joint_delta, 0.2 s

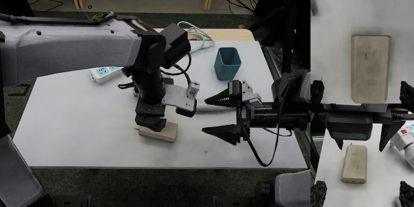R joints -15 81 34 -55 -71 -106, 201 -136 115, 18 93 -32, 98 -18 4, 78. L joints -47 101 74 -56 8 54, 220 -19 82, -2 -19 -98, -98 20 -2, 82. Camera -70 -5 567, 56 0 -83, 0 -100 1

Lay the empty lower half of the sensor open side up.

R498501498495497503500 L488527466524474494501
